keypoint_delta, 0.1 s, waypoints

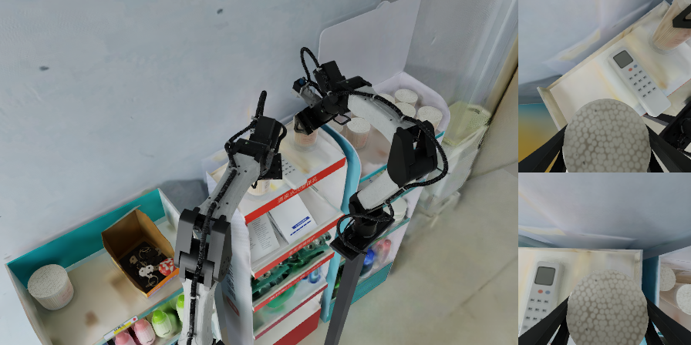R 138 883 1028, -40 82 42, 73 0 69, 76. L -8 876 828, -2 81 59, 100 -1 5, 77. Camera 1097, 0 73 68, 100 0 0

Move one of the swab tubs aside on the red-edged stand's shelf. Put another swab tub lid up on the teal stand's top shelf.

R458448456512499513488498490 L461467451463504503499503485
